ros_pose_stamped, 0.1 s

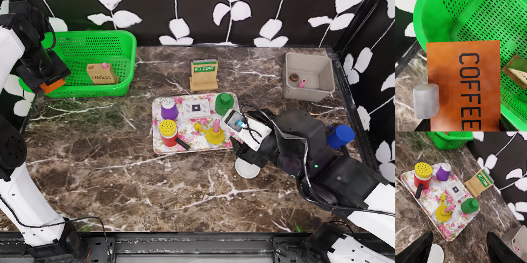R 262 -114 220, 71 44 -55, 69 -56 45, 65. L 441 413 154, 20 25 -95, 69 -72 -5, 62. Camera -3 -2 719, 45 -1 -89, 0 -100 1
right_pose: {position: {x: 0.2616, y: -0.1145, z: 0.2196}, orientation: {x: 0.745, y: 0.469, z: 0.474, w: 0.006}}
right_gripper: {position: 0.0653}
left_pose: {position: {x: 0.4407, y: 0.4131, z: 0.1542}, orientation: {x: -0.916, y: -0.366, z: -0.141, w: 0.082}}
left_gripper: {position: 0.0620}

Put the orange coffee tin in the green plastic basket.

right_pose: {position: {x: 0.2615, y: -0.1145, z: 0.2193}, orientation: {x: 0.745, y: 0.469, z: 0.474, w: 0.006}}
right_gripper: {position: 0.0662}
left_pose: {position: {x: 0.4871, y: 0.4257, z: 0.1528}, orientation: {x: -0.951, y: -0.241, z: -0.184, w: 0.052}}
left_gripper: {position: 0.0496}
